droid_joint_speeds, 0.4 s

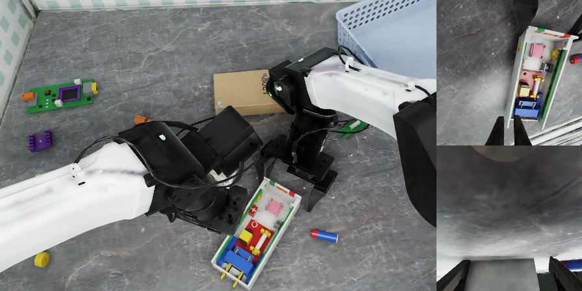R joints 34 134 100 -73 -25 58, 275 -39 16, -45 21 -87, -48 -88 4, 86. L joints -50 90 63 -52 1 -28, 203 66 104, 12 -16 -98, -35 -93 11, 11. Camera -1 5 713, 47 11 -88, 6 -99 -9

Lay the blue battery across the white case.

[-0.06, 0.01, 0.29, -0.32, 0.03, -0.09, 0.05, 0.03, -0.03, 0.01, -0.05, -0.01, -0.01, 0.88]
